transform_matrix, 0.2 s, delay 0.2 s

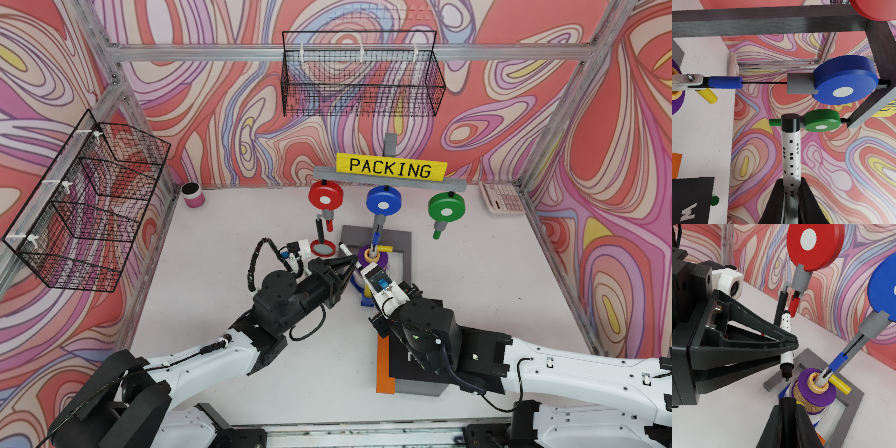R 240 -13 248, 85 44 -28, 51 -81 29, 10. L 291 24 247, 65 -76 -2, 1 -1 100, 9. Camera -114 67 872, 63 -1 -78, -2 -100 0
right matrix: 0.096 0.511 0.854 0.240 0.387 -0.810 0.441 -0.013 0.917 0.288 -0.275 0.248; gripper: 0.010
left matrix: 0.762 0.015 0.648 0.291 0.648 -0.012 -0.762 0.024 -0.004 1.000 -0.019 0.247; gripper: 0.009

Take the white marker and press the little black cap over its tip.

right matrix: 0.094 0.510 0.855 0.240 0.376 -0.813 0.444 -0.012 0.922 0.279 -0.269 0.252; gripper: 0.000
left matrix: 0.768 0.018 0.640 0.290 0.641 -0.014 -0.768 0.023 -0.004 1.000 -0.022 0.247; gripper: 0.000
